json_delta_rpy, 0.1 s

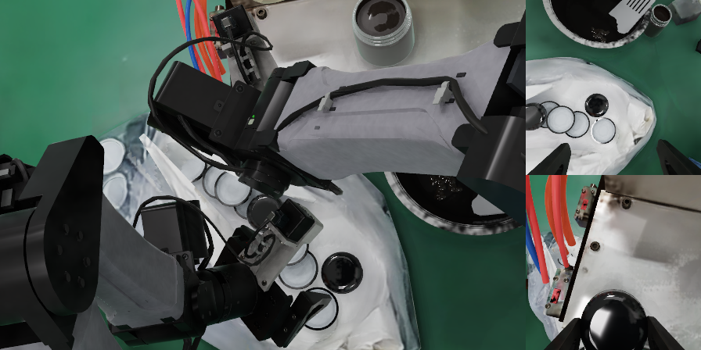R 343 71 341, 57 2 -82, 5 -100 2, 59. L 202 118 196, 13 -56 -82, -89 -43 16, 80. Camera 18 -5 1013, 36 15 -92, -24 -94 -25

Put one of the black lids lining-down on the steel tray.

{"right": {"position": {"x": 5.1, "y": 1.0, "z": -0.5}, "grip": 0.57}}
